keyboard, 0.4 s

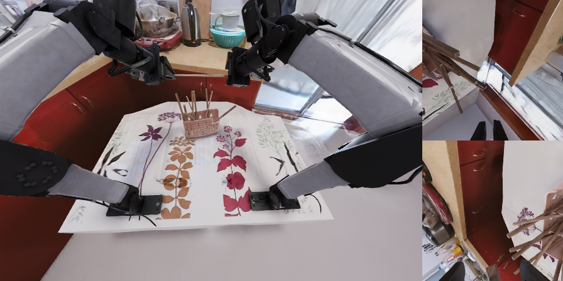R 71 224 458, -32 65 69, 2 73 -68, 52. L -135 221 442, 48 66 58, -3 -65 76, 9. Camera 563, 2 82 58, 100 -3 0

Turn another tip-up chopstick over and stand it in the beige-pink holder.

L> x9
